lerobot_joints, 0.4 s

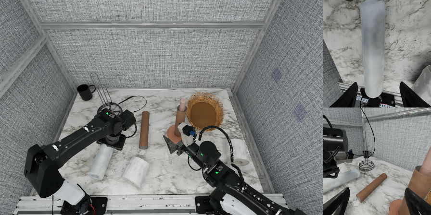R joints 39 41 21 19 -1 -1, 244 -102 256, 76 65 -3, 65 -76 1, 91. L joints -38 91 78 -82 -21 -27, 239 194 153, 16 32 -93, -18 -92 -35, 69. Camera -120 -50 882, 62 0 -78, -1 -100 0
{"right_j1.pos": 39.3, "right_j2.pos": 41.3, "right_j3.pos": 21.5, "right_j4.pos": 18.9, "right_j5.pos": -0.7, "right_j6.pos": -0.6, "right_grip.pos": 100, "left_j1.pos": -37.7, "left_j2.pos": 90.8, "left_j3.pos": 77.6, "left_j4.pos": -81.5, "left_j5.pos": -20.9, "left_j6.pos": -27.3, "left_grip.pos": 76}

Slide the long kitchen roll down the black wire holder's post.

{"right_j1.pos": 39.3, "right_j2.pos": 41.2, "right_j3.pos": 22.4, "right_j4.pos": 19.0, "right_j5.pos": -0.4, "right_j6.pos": -0.3, "right_grip.pos": 100, "left_j1.pos": -38.1, "left_j2.pos": 86.4, "left_j3.pos": 72.9, "left_j4.pos": -79.8, "left_j5.pos": -23.3, "left_j6.pos": -26.0, "left_grip.pos": 77}
